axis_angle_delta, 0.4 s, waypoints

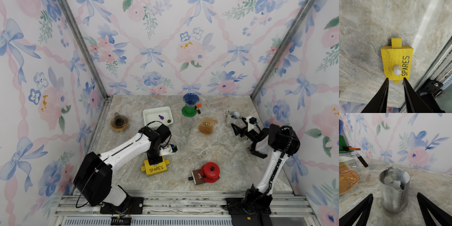R 471 -374 53, 86 50 -5, 50 -86 2, 92. L 196 153 95, 1 -1 -100, -96 -27 -1, 29. Camera -120 83 879, 63 0 -78, 0 -100 1

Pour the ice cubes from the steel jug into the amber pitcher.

right position: 2.2 1.3 -0.2; rotation: 0.27 0.22 -0.94 3.4; gripper: 9.2
left position: 0.0 0.0 0.0; rotation: 0.91 0.38 0.18 0.1; gripper: 3.0
